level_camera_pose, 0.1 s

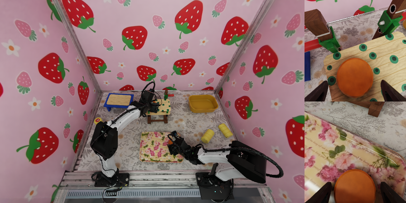R 145 868 335, -32 70 64, 89 0 45, 80. L -12 711 558, 22 72 66, 94 1 -33, 87. Camera 893, 0 77 64, 100 0 0
R536717334468570564589500545080 L497678389522572566594501467087

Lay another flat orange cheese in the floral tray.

L498679392523570567594500467086
